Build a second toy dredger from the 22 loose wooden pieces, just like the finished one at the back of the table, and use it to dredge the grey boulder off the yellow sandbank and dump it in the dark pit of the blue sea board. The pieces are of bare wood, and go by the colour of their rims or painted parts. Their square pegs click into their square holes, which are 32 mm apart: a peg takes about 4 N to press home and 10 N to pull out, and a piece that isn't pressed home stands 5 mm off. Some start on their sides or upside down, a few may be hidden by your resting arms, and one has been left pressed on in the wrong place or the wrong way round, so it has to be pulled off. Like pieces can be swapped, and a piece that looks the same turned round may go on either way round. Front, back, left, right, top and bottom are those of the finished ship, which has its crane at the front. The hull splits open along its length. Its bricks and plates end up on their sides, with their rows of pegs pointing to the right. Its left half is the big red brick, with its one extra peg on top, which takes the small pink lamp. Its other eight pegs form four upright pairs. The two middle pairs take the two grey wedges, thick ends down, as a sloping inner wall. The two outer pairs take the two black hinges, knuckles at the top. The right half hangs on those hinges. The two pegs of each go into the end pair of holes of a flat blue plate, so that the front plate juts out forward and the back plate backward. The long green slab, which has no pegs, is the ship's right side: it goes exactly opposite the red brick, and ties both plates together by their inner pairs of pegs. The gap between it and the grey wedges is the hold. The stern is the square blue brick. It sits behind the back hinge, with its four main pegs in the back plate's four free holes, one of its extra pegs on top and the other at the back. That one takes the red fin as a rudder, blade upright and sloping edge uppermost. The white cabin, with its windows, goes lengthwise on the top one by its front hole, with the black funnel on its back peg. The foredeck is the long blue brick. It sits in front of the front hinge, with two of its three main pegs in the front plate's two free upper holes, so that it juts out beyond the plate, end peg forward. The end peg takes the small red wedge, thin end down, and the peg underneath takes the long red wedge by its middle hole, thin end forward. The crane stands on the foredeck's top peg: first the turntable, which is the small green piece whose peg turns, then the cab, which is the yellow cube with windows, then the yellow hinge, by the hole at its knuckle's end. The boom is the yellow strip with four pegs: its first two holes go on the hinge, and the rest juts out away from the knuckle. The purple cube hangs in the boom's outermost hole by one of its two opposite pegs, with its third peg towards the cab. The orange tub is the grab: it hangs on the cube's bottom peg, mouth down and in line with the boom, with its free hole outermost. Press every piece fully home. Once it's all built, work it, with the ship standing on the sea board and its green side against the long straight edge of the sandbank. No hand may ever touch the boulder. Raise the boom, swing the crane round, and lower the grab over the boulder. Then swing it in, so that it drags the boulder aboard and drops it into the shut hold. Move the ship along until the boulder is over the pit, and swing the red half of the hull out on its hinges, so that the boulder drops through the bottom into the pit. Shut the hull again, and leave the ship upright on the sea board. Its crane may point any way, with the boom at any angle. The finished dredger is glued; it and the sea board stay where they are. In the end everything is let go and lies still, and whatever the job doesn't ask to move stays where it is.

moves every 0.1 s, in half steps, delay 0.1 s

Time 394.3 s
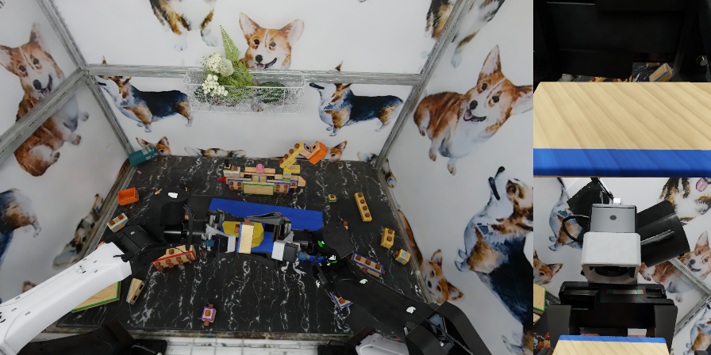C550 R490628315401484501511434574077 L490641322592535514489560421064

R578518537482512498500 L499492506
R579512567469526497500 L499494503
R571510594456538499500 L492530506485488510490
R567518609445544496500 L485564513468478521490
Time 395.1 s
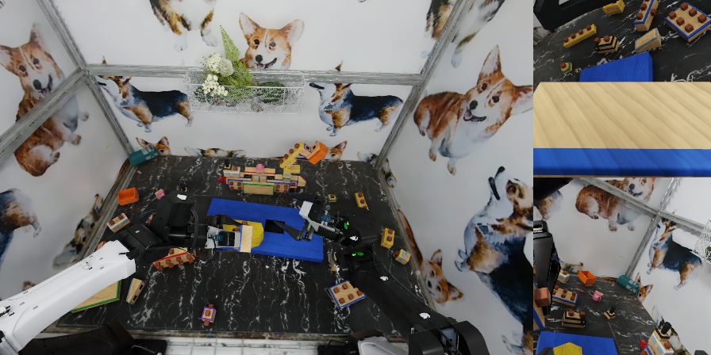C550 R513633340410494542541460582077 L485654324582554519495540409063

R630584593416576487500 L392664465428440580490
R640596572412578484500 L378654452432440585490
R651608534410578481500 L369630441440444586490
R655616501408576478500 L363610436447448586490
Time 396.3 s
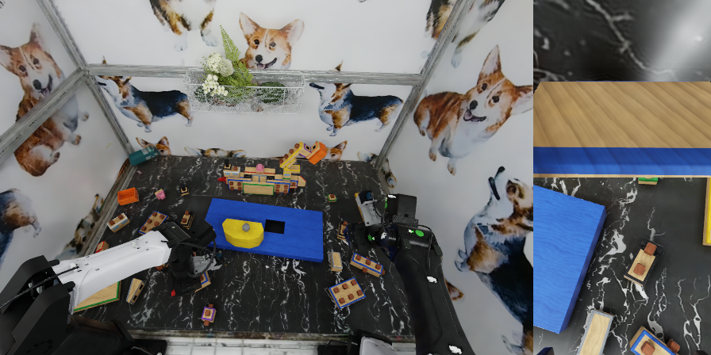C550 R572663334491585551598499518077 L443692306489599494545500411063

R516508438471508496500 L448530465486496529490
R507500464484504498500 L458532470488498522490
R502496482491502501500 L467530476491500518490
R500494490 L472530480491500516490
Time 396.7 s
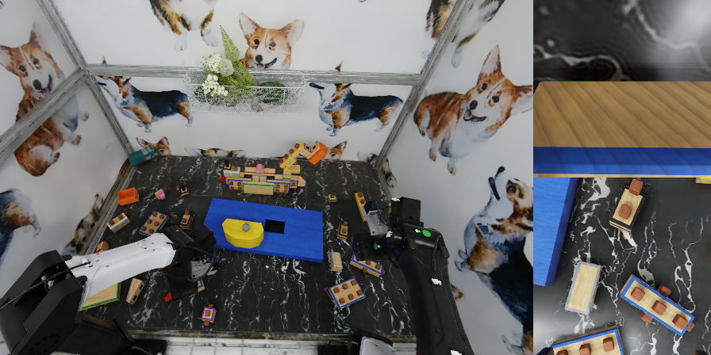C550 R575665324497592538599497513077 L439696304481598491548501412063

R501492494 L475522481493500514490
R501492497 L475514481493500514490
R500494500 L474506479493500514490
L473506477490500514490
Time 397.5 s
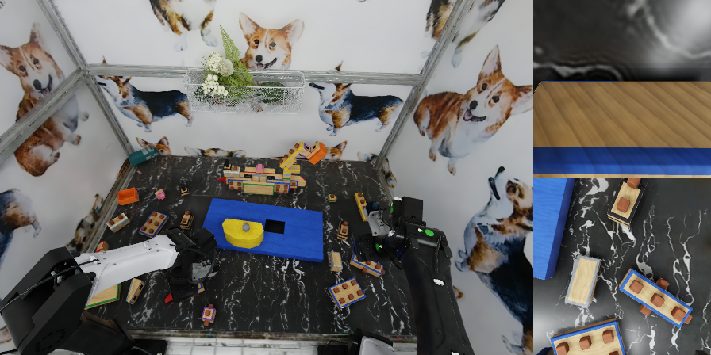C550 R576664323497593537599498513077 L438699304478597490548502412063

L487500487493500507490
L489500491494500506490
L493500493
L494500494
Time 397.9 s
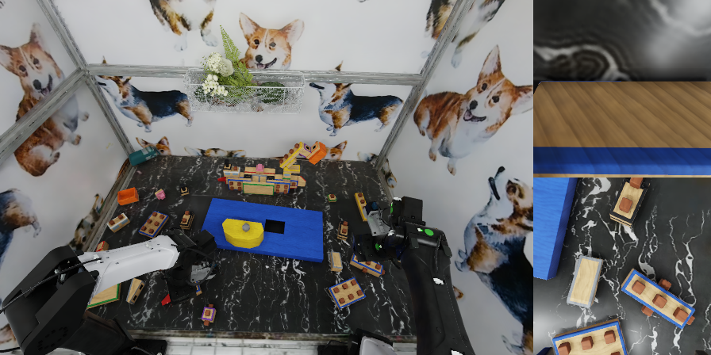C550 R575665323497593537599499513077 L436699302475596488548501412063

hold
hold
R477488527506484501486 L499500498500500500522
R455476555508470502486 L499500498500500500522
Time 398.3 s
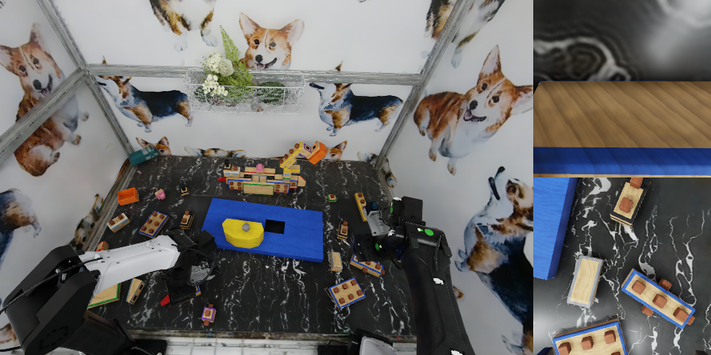C550 R575664324496593537599499513074 L436699302474596487548501412064

R416462586512450504492 L506466501500500500520
R387454605514438507500 L517432510
R367456604517432510500 L520392533510488486500
R357460596518432512500 L514368549519474478500
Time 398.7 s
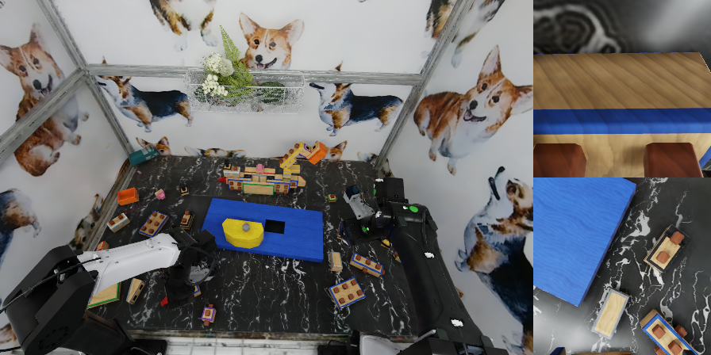C550 R563659337485591538593500537064 L435694301472595485548500412084

R346470580518432512500 L475364567530448463500
R338474571516432513500 L439372582538426453500
R331482556516434513500 L404396587547412449500
R329488548515436514500 L393412592557412449500
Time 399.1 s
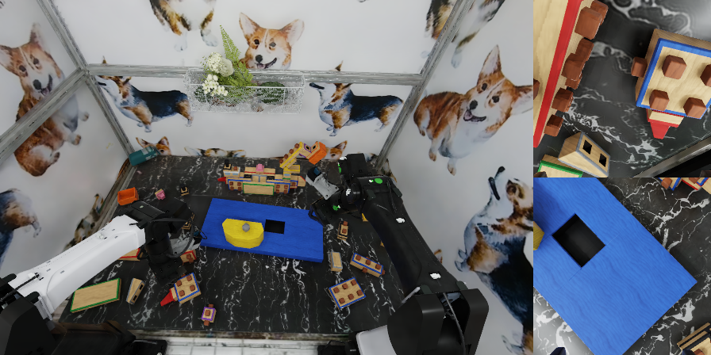C550 R539654350466587536573501568064 L429675312491599495572504431084

R325498531512436514500 L395436583560424457500
R323504520512438514500 L400450584564434466500
R322514504510440515500 L426466572556456476500
R321520493510440515500 L443470562548470485500
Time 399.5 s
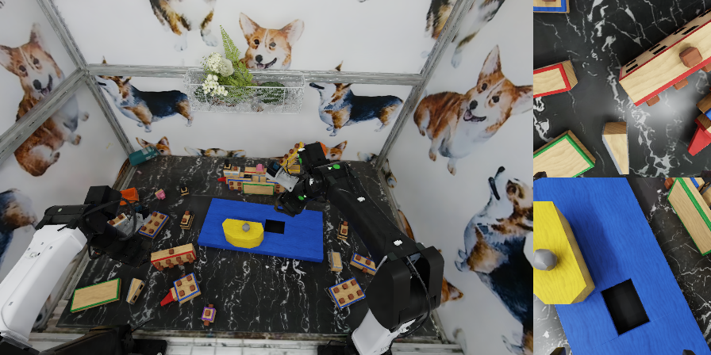C550 R512655356450583525546501589064 L409668319504598517597500474084

R325526480508442516500 L475470556539488490500
R327530472508442516500 L492472549533500495500
R331536457506444516500 L501474540528504498500
R333538449506446516500 L499476537523504499500
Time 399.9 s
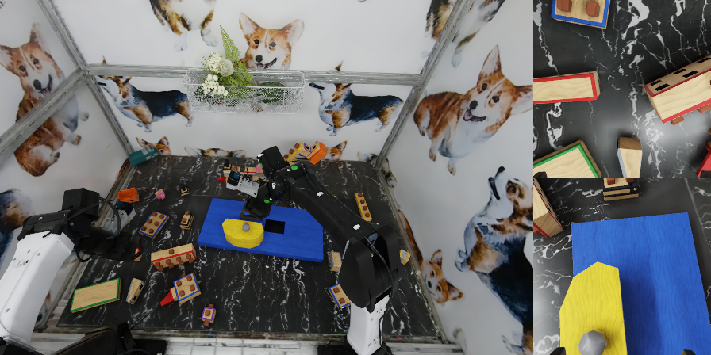C550 R484660353440579510517500598064 L405668322506596526599498485084

R338544435504446517500 L499476534522504500500
R344546427504448517500 L499476534522504500500
R364544423503452515500 L497478531520502501500
R379540425503458515500 L497482524516502502500
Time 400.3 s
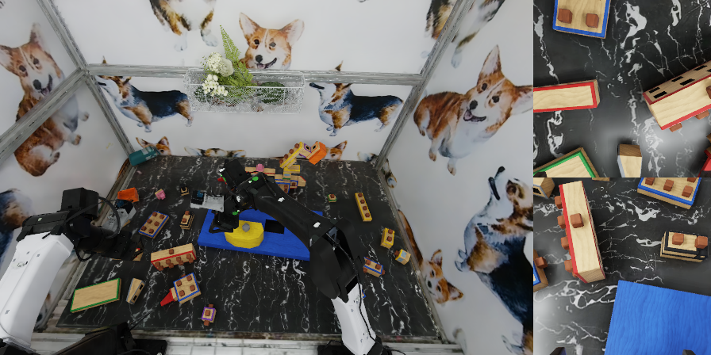C550 R459668343434575494490499599064 L405667324507595531599498483084

R411530439501468512500 L497488517510500500500
R435522454501476512500 L500494510
R463512474500484507500 L499496506
R478506486499490506500
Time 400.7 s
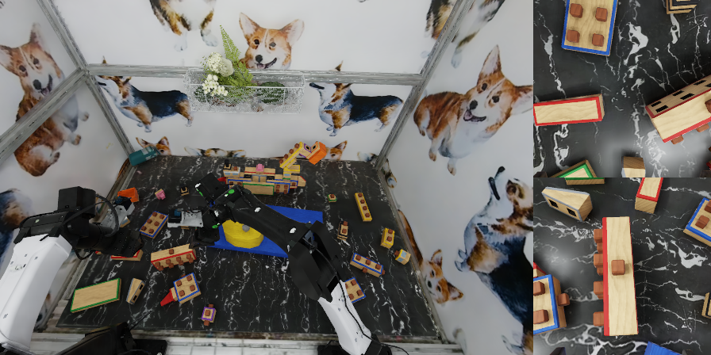C550 R446673334433572483474498596064 L405665327507593536599499483084

R486504493501494504500
R491506490
R492510488
R492510488
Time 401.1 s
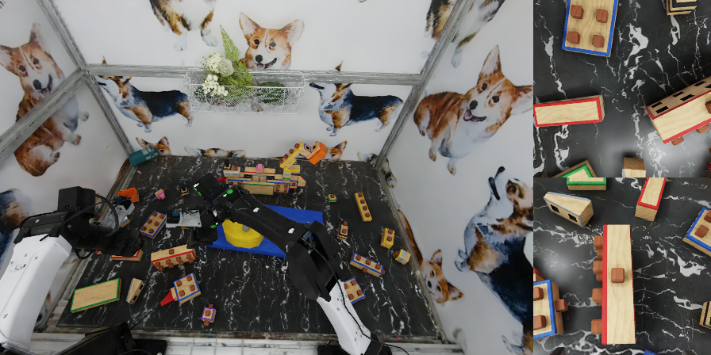C550 R445672335432571483472496596064 L405665327507593536599499483084

R495512489
R496512491
R498512494
R502514496
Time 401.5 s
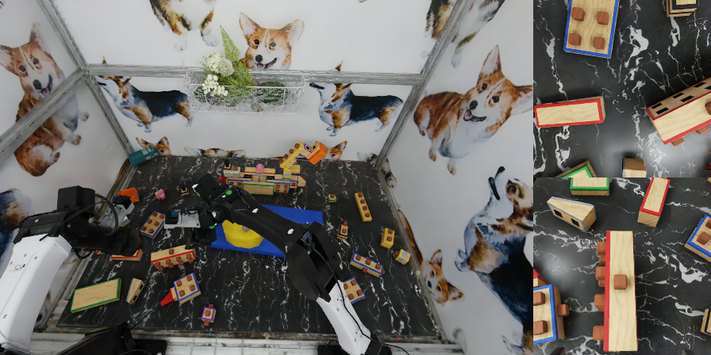C550 R443672334431570482471496595064 L405665327507593537599499483084

R503510498
R502506499
hold
hold
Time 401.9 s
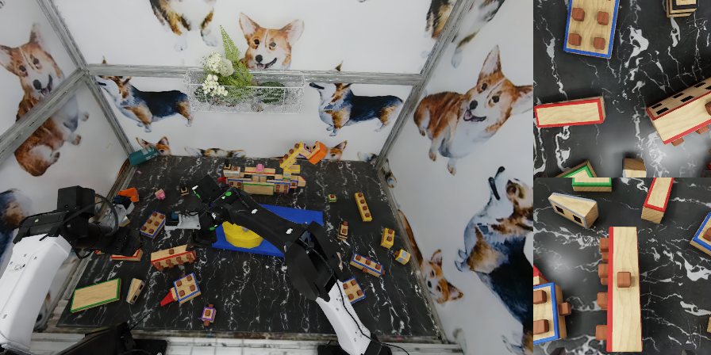C550 R444674333432571481470497595064 L405665327507593536599499483084

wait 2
R488520496
R474542493
R463562489
R461570488
R472548497
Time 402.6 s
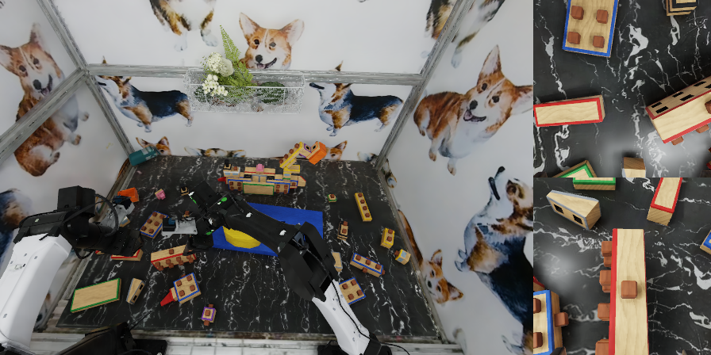C550 R440680331432570479468497595064 L405665327507593536599499483084

R477534506503506501500
R480526509503508501500
R480528509503508501500
R482532505502506499500
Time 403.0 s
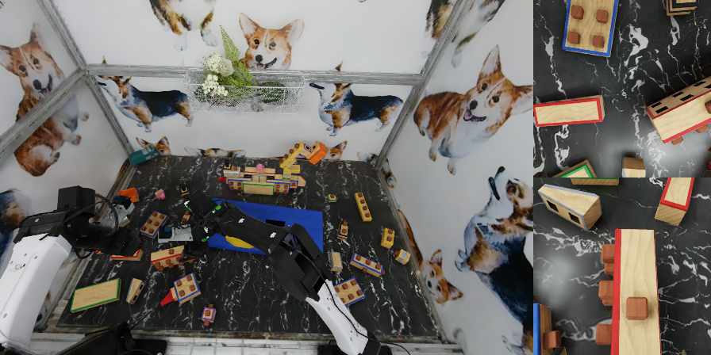C550 R436686330432570479468498595064 L405665327507593536599499483084

R489526505501506497500
R492520506502506496500
R491516508503506498500
R491514508503506498500
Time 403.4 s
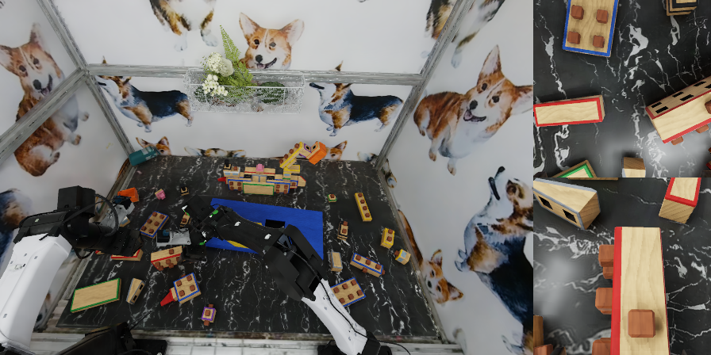C550 R434690329432570478468498595064 L405665327507593536599499483084

R490516507502506499500
R490516507502506499500
R490514509502506499500
R494510509503506498500
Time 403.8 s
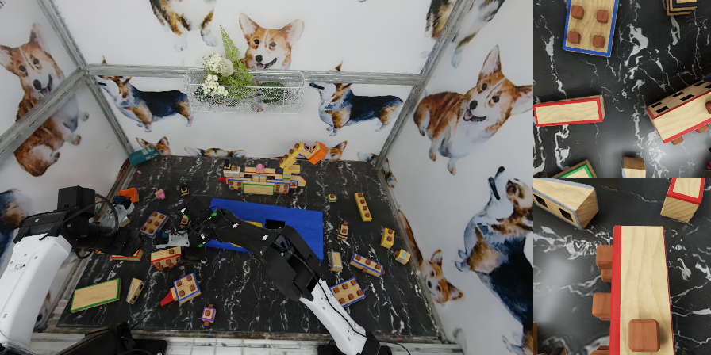C550 R433693328432570478468499595064 L405665327507593536599499483084

R497504509503506498500
R495498511504506499500
R497496509504504499500
R498496511
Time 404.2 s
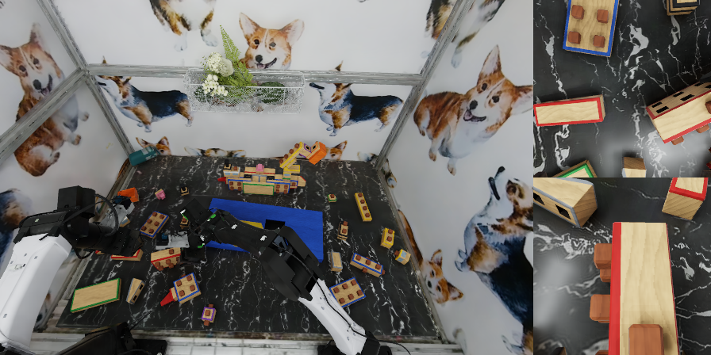C550 R432694328432570479469499595064 L405665327507593536599499483084

R498496508
R497496507
R499494506
R498494504
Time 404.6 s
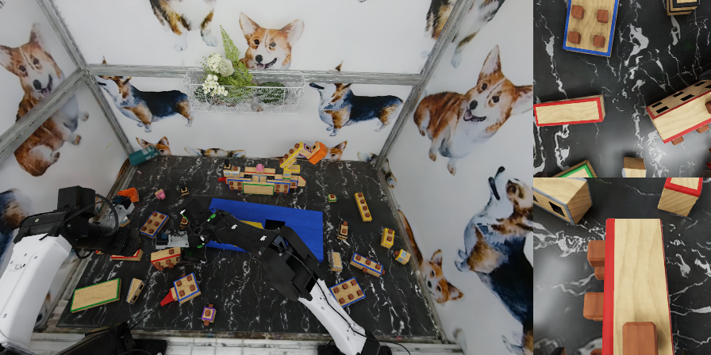C550 R432695329432571481470498595064 L405665327507593536599499483084

R497494502
R498494501
hold
hold
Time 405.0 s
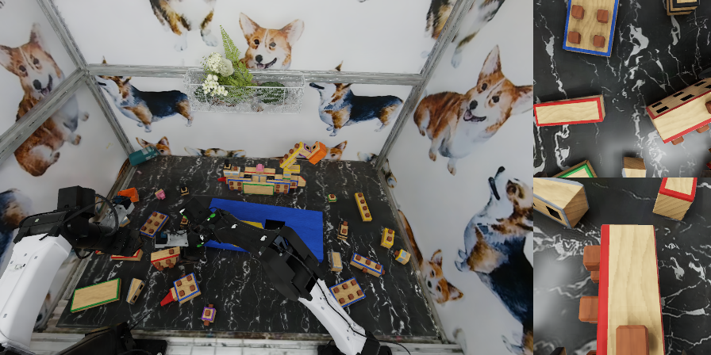C550 R432694330432571481470497595064 L405665327507593536599499483084

hold
R502502499498500501460
R502502499498500501460
R502502499498500501460
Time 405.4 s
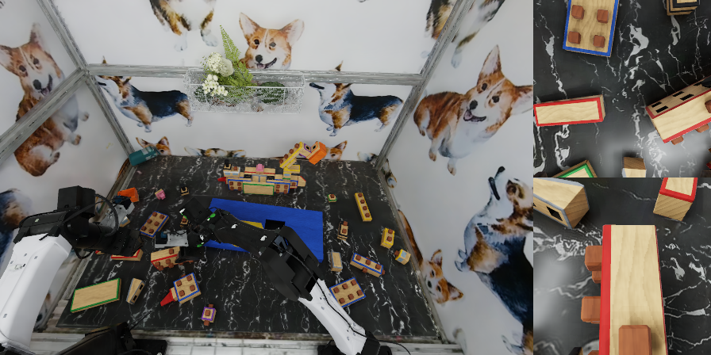C550 R432693330432571481470497595045 L405665327507593536599499483084

R502502499500500500460
R502502499500500500460
R502502499500500500460
R502474499
R502444499499502498490
R526412499484514494490
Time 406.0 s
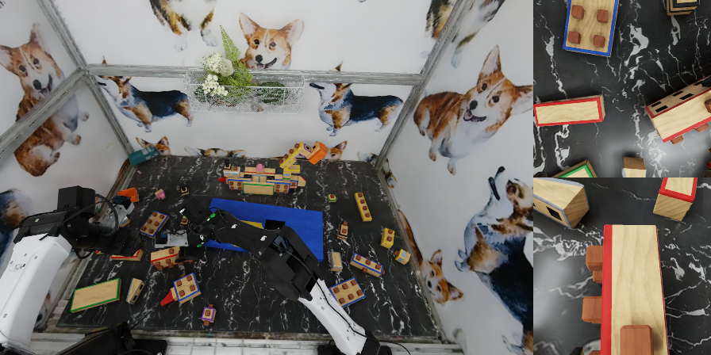C550 R432693329432571481470497596044 L405665327507593536599499483084

R549382501470526491490
R578362498453544488490 L525498505507522500500
R597338497443556488490 L551494511513544498500
R616336487432566485490 L589488514525576498500
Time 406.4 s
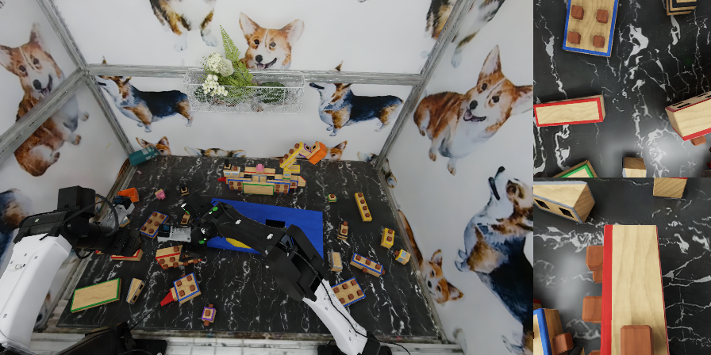C550 R439686329436574479485515598044 L405665327508593536598499480084

R625352471423572482490 L622484517535600495500
R632378449412576477490 L637480506544614494500
R634394438407578476490 L643476500550620495500
R621408436415572478490 L642472489556620494500
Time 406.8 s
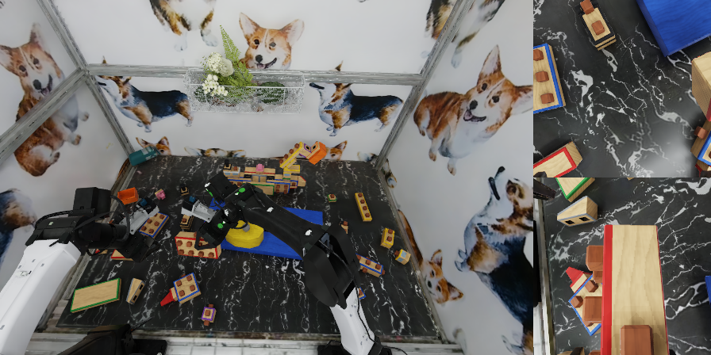C550 R458667327436574478524547585044 L421663329527587541579504439084

R606414438423566482490 L642466479559622491500
R575428447441550487490 L636464466563618489500
R555440453453538491490 L632460457566616487500
R533456466469522497490 L618462449563604486500
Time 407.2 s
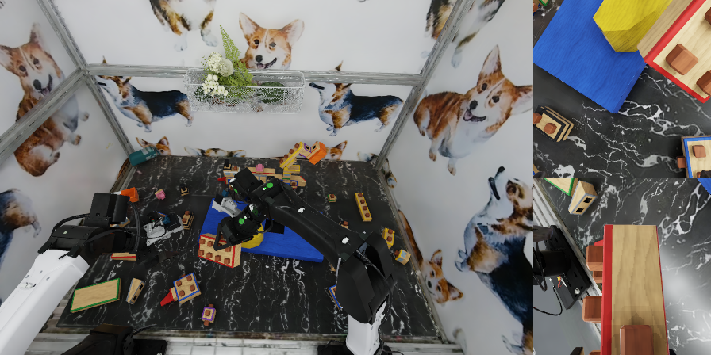C550 R473658321437573474554566552044 L440660326553576538534523409084

R519466475481512501490 L602462448559594484500
R511468481491504504490 L576470456548572485500
R509466484494502506490 L557476464539556486500
R507464486498500508490 L536484475525538490500
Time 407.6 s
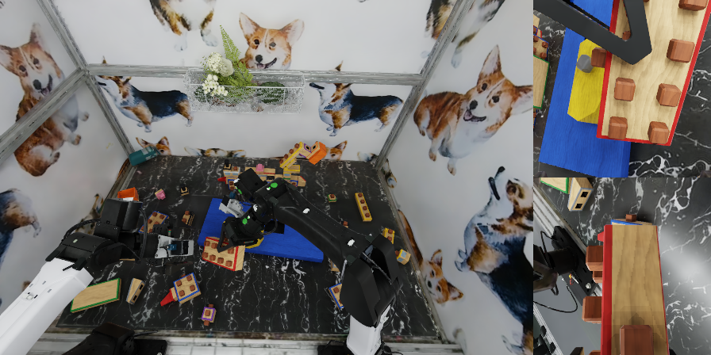C550 R475657318437573472561568541044 L454655321571565529496545411084

R507464486498500508490 L522490483516524492500
R507468488500498507490 L515494487509516492500
R503478493 L512496489507512493500
R501492497 L512498489504510492500
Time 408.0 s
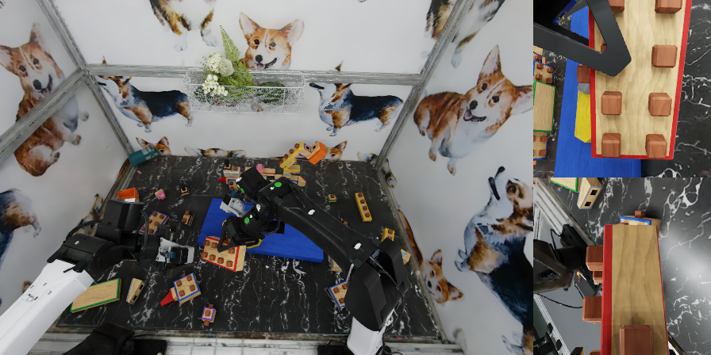C550 R476653317435571471559570540044 L456654320574562527488551415084

L509498489503508493500
R498498504 L508498490501506494500
R498498504 L506498494502504496500
R498498504 L504498495
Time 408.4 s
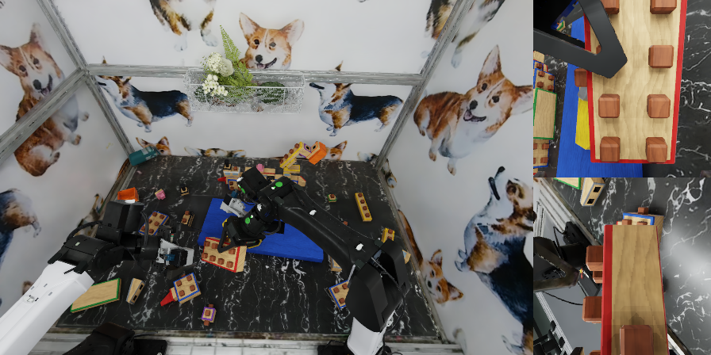C550 R476653316435570470559571539044 L457654319576559526487553416084

R498498504
R498498504
R498500504
R498500504
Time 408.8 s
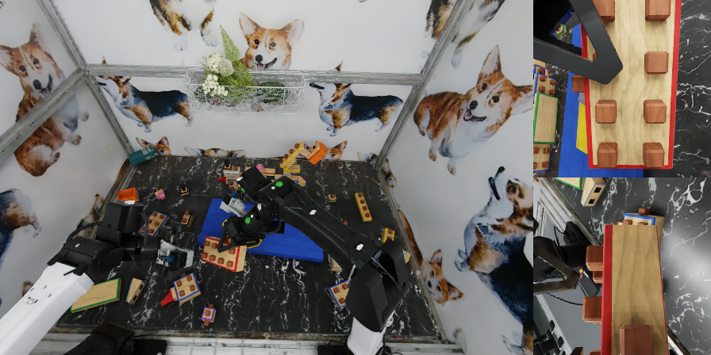C550 R476652316435570471558571540044 L458654318577558525486554417084

R499502503
R499504503
R500506500
R500506500
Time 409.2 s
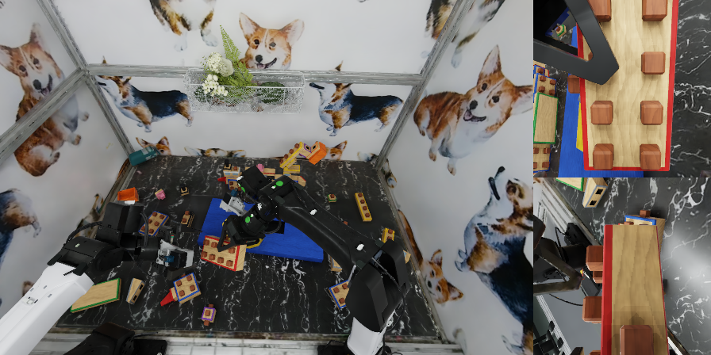C550 R476652317435570471558571541044 L458654318577558525486554417084

R500506500
R500506500
R500506500
R500506500
R500506500
R500506500
R500506500
R500506500
R500504500 L515512504498500501500
R500504500 L531522506
R500504500 L527522508
R500504500 L524522518
R500504500 L521516524501494502500
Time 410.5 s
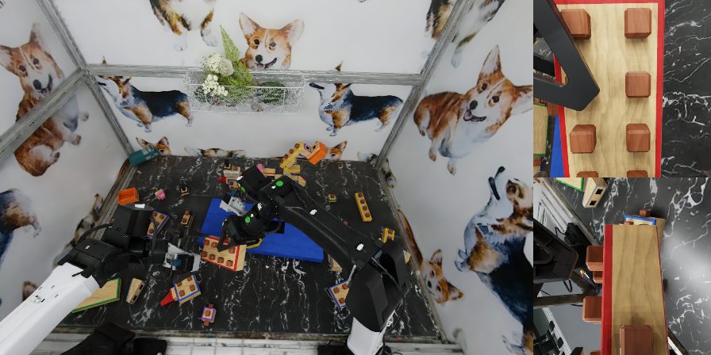C550 R476652317435570471558571541044 L462656317578559522484552416084

L523518523
L520518523
L512512521503494501500
L511510519
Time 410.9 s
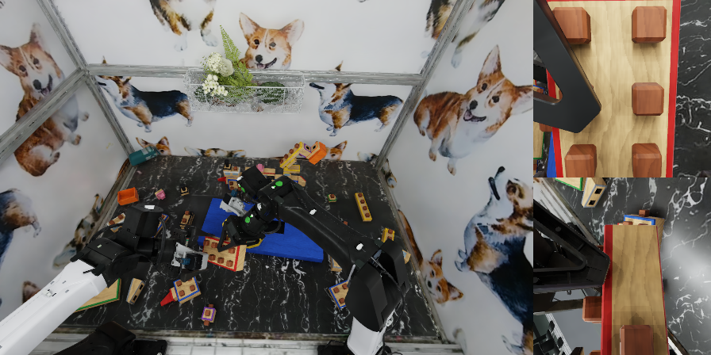C550 R476652317435570471558571541044 L465659318577560522484551416084

L511510517
L514512517
L514514517
L510510515
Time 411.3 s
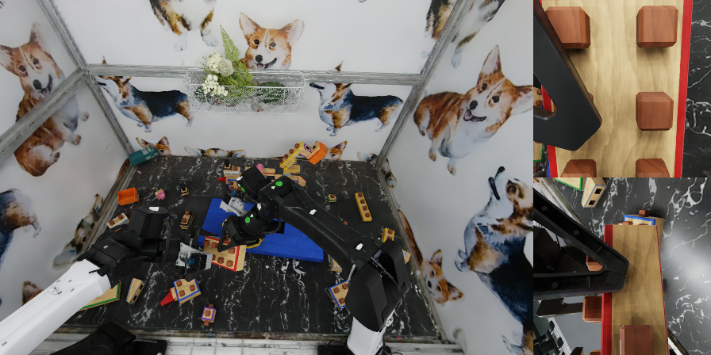C550 R476652317435570471558571541044 L467660319577559523485552416084

L505506514
L502502513
L501502512
L500504510
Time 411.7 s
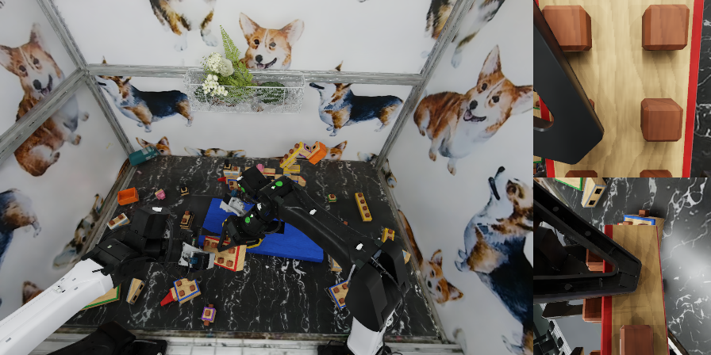C550 R476652317435570471558571541044 L468661320577559523485552416084

L500504510
L500504507
L499502506
hold
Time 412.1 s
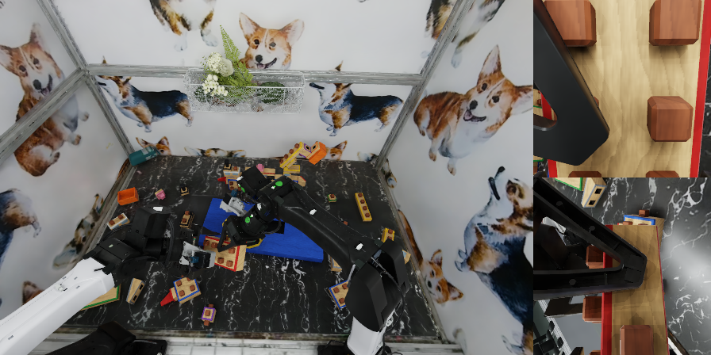C550 R476652317435570471558571541044 L468661321577559524486552416084

hold
hold
L500500500500500500460
L500500500500500500460
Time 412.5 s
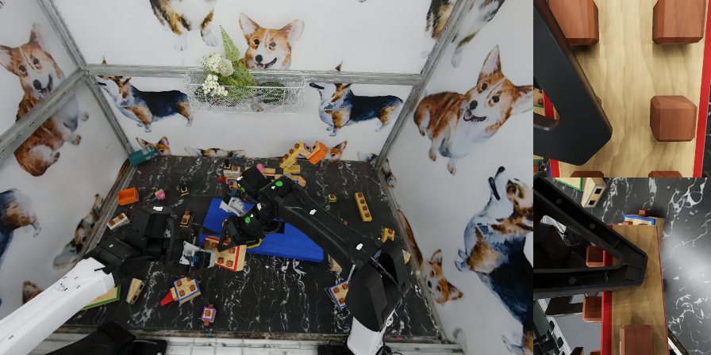C550 R476652317435570471558571541044 L468661321577559524486553416075

L500500500500500500460
L500500500500500500460
L500500500500500500460
L500500500500500500460
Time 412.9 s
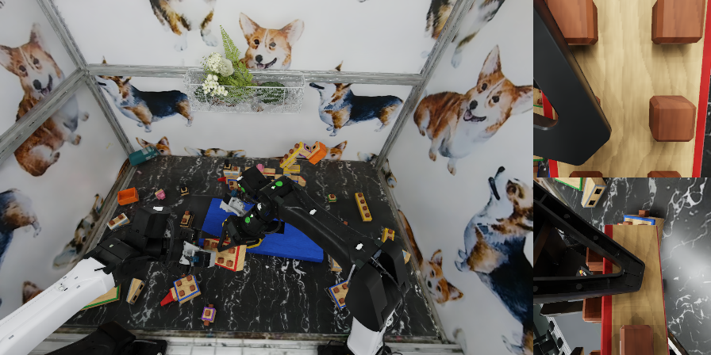C550 R476652317435570471558571541044 L468662321577560524486553416064

hold
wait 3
R500500500500500500514
R500500500500500500514
R500500500500500500513
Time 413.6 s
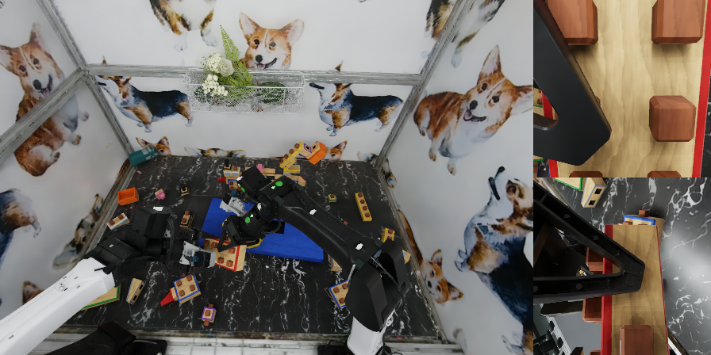C550 R476652317435570471558571541050 L468662321576560524486552416064

L502496499
L502492499
L502492499
R521478510 L502492499
R544456519 L502492499
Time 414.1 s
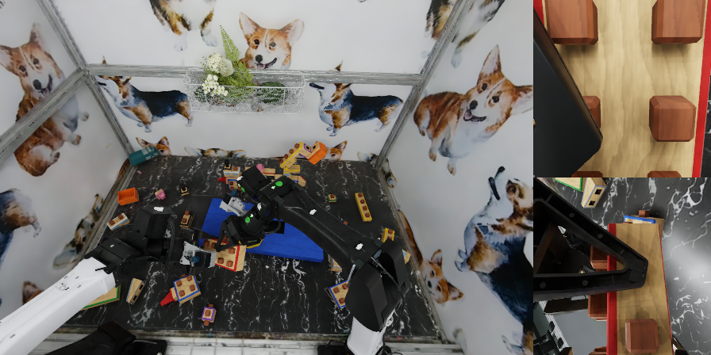C550 R476652317435570471558571540056 L468662321576560524486552416064

R573444533506504498500 L502492499
R592442539509506496500 L502492499
R612466538513508491500 L520524494479496512490
R625476539521510488500 L535552488459488525490
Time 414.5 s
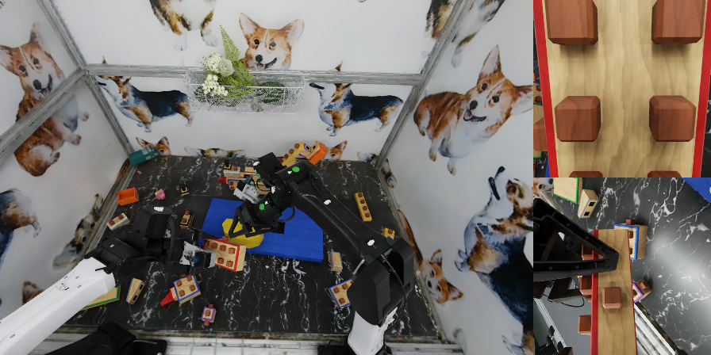C550 R486646325434571477561569539056 L468663321576561524486551415064

R640490536529514483500 L553596474439476549490
R648496530534516479500 L553626464430464569490
R656508520537518473500 L535632459442458575490
R658518519536518468500 L516624463457456575490
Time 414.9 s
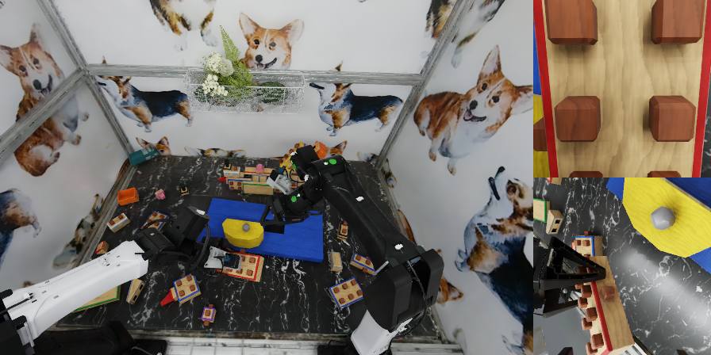C550 R508646333437578493570560538056 L479676314558581505481520404064

R663528513536520464500 L495600475475460563490
R665532512538522460500 L488578486488468549490
R667536501536524457500 L486558497496476534490
R669536492535524455500 L487544502500484522490
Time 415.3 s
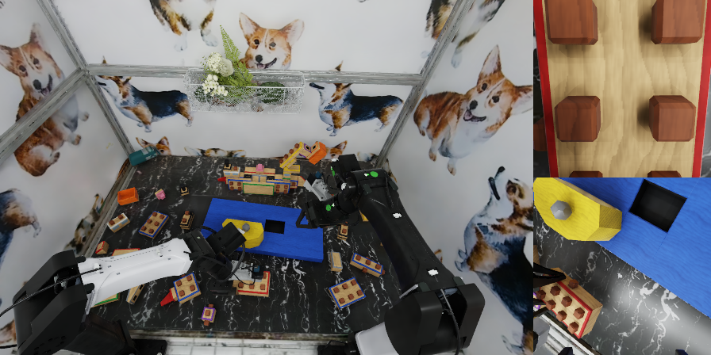C550 R533652334451586512584543533056 L481692308531595497492500400064

R667538479532524452500 L489536505502490513490
R664540471527524448500 L492536506504494509490
R645536465521520449500 L492540503503498508490
R630532463518518452500 L488544501501500509490
